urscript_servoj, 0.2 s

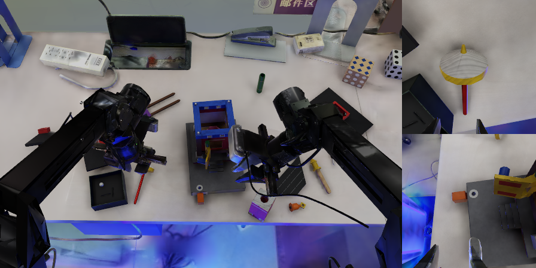R joints 20 106 82 -58 -42 -66, 311 -78 119, -14 67 -73, 98 1 -17, 24. L joints -22 113 93 -69 2 -5, 342 157 77, -5 -3 -100, -28 -96 5, 31. Camera 0 -2 862, 48 1 -88, -1 -100 -1
servoj([0.3461, 1.8586, 1.4238, -1.0049, -0.7414, -1.1474]) # right
rq_move(184) # right
servoj([-0.3837, 1.9740, 1.6184, -1.2119, 0.0323, -0.0924]) # left
rq_move(165) # left

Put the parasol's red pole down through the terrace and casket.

rq_move(188) # right
servoj([-0.3717, 1.9879, 1.6328, -1.2114, 0.0601, -0.0804]) # left
rq_move(162) # left
